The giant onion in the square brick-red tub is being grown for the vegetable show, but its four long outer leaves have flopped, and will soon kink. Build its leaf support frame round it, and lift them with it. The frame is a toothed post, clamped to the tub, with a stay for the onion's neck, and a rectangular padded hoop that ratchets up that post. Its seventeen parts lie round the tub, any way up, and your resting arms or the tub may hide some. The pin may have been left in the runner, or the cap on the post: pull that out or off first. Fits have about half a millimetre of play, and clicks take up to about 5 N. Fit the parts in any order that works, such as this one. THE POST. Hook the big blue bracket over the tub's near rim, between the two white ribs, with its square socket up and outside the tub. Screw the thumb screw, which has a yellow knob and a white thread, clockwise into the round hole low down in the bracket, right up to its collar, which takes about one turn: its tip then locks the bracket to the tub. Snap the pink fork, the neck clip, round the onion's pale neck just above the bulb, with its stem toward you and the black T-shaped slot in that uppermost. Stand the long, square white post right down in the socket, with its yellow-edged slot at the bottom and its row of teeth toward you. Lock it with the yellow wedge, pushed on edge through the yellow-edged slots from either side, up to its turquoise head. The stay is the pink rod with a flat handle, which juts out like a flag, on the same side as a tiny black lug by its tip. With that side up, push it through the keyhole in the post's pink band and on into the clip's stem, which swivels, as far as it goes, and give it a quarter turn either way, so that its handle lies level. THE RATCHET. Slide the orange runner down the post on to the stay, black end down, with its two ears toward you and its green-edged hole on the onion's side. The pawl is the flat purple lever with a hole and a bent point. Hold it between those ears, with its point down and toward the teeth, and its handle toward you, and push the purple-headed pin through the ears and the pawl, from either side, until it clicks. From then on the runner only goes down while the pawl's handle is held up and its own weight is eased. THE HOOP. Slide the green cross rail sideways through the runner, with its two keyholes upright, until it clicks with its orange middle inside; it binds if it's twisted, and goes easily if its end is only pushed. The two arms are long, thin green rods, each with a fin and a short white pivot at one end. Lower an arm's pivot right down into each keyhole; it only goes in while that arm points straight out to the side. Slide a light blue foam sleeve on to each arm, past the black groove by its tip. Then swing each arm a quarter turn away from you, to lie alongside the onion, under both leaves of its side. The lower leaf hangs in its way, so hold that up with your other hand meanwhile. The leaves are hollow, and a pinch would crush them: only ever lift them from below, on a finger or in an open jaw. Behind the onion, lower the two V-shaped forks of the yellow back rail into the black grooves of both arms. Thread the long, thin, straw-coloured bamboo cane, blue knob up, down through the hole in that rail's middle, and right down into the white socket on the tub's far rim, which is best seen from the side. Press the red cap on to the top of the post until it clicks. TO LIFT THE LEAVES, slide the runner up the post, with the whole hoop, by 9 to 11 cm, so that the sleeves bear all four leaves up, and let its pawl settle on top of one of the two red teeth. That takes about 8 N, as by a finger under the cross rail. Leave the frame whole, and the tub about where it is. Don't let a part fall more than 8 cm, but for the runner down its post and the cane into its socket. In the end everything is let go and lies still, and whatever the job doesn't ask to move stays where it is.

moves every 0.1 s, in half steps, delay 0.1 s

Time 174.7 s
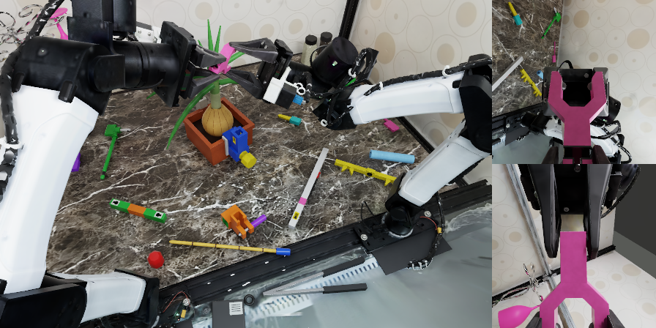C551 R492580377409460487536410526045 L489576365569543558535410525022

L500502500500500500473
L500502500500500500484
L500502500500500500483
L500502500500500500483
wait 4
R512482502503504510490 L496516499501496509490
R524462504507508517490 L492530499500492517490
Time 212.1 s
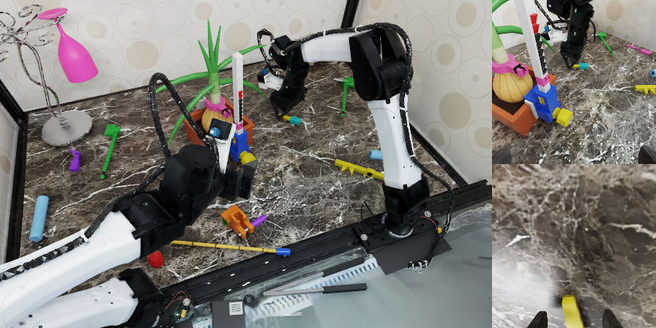C551 R528676445487598512567500574043 L493627361540534585591500458094

R502514494498502499478
R503514492498502499478
R503514492498500499488
R502512494
R501506498
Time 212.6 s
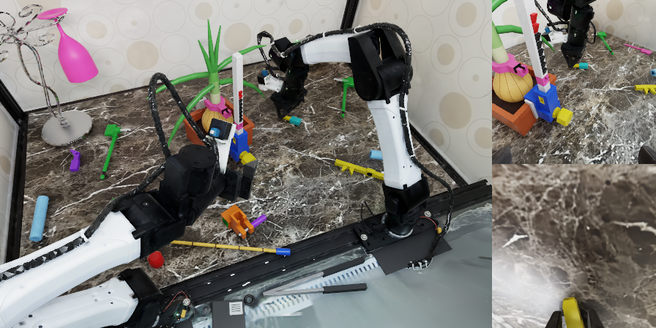C551 R529677444487599511567500574022 L493627361540534585591500458094

hold
R501502498500500500479
R501502498500500500479
R501502496500500500490
R501502496498500499490
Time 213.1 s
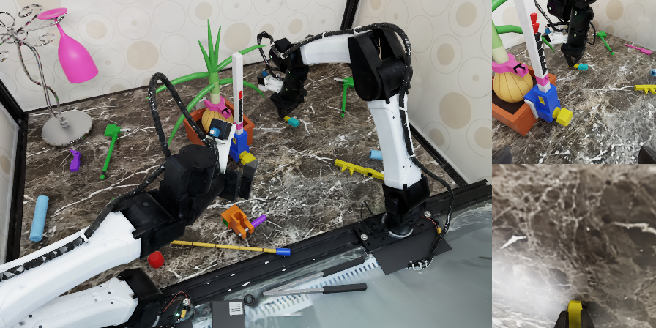C551 R529677445487598512567500574011 L493627361540534585591500458094

R501502496500500500490
R501502496
R501502496
R501502496
R503502497
R503502497
R501502496
R501502496
R503502497
R501484496
R501468496
R501450496
R501432498
R499434504
R498444506
R498452506505500504490
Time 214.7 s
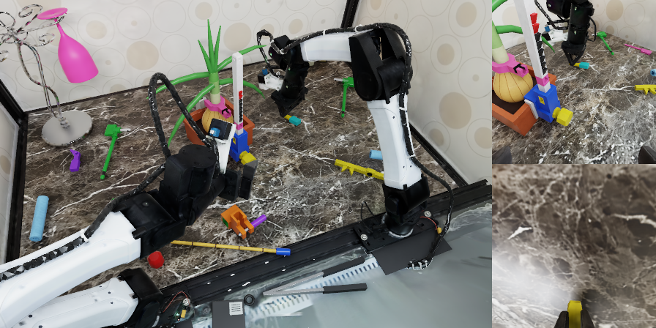C551 R529675444489599510567500574011 L493627361540534585591500458094

R496454505505500504490
R495454509507500505490
R494454511509500505490
R496458511509500505490
R497466508507500505490
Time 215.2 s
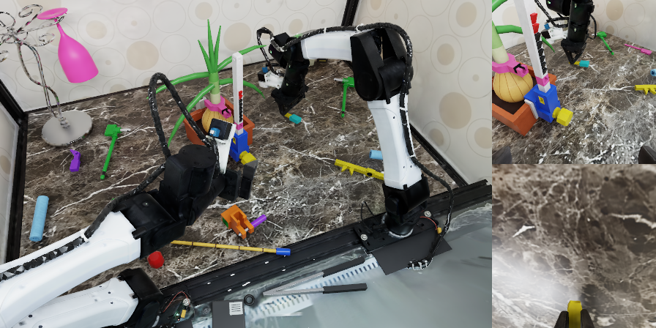C551 R529672444488599511567500574011 L493627361540534585591500458094

R498480506
R499496502
R503506499
R503506499
R500506500
